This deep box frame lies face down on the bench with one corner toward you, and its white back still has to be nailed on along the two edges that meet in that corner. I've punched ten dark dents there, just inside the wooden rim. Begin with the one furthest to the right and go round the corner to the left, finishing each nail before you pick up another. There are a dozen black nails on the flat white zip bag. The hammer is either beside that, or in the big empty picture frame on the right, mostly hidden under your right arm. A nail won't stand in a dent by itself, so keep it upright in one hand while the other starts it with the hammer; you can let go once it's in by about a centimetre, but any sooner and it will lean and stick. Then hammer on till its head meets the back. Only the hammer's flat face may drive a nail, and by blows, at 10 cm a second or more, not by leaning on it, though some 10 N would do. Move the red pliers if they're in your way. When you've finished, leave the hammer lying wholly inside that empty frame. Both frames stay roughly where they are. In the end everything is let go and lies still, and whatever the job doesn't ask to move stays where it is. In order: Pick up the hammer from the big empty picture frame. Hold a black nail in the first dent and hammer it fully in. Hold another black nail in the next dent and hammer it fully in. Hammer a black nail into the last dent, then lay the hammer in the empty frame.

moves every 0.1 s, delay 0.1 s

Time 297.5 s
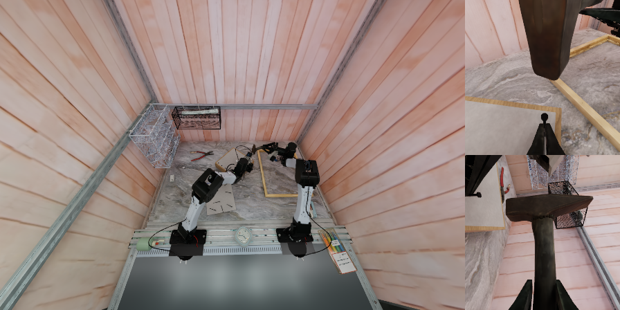C551 R561671416405496531508401509021 L539693402549534581585501448001

R492496492 L503516502
R492493491504499500490 L503519502
R493491493505499499490 L503519502
R494491495505499499490 L502520502
R495493497505499499490 L502521501
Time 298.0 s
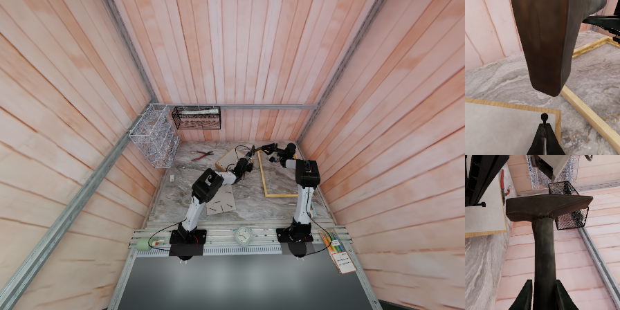C551 R560671414405496532508401510021 L539692402549533581585501448001

R496496498504499500490 L502522501
R496498498 L502523501
R496498498 L502523501
R496499498 L502521501
R497500499 L501512500
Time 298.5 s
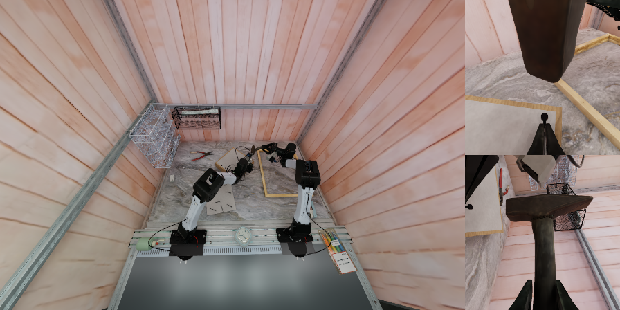C551 R559670414405495531507401507021 L540695403549532581586500448001

L500510499
L499508499
R501502500 L499508499
R501502501 L499508499
R501503501 L499507499
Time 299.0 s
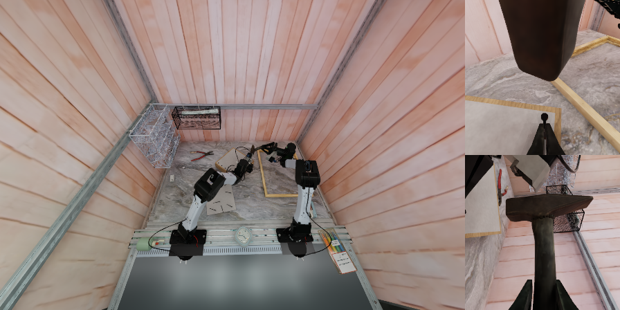C551 R559669414405495531508400506021 L540696403549532581585499448001

R501503501 L499506498
R501503501 L499506498
R501503501 L498506498
R501503501 L498506498
R501503501 L498505498
R501503500 L499505498
R501502500 L498505498
R501502501 L499505498
R500502500 L498505498
R500502500 L498505499
R500502500 L499505498
R500502500 L499505499
R499504502499499499490 L499507498
R499506503 L498509498
R500521503 L498510498
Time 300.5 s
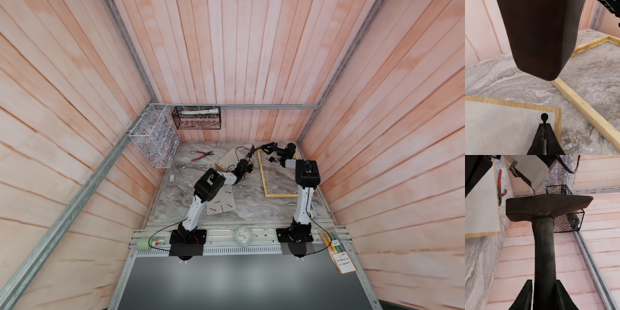C551 R559669414405495531507400506021 L540696403549532581585499448001

R500534503 L498511498
R500544503 L498513498
R499547501 L498512498
R499543500503499499490 L498512498
R500539499505499499490 L498512498
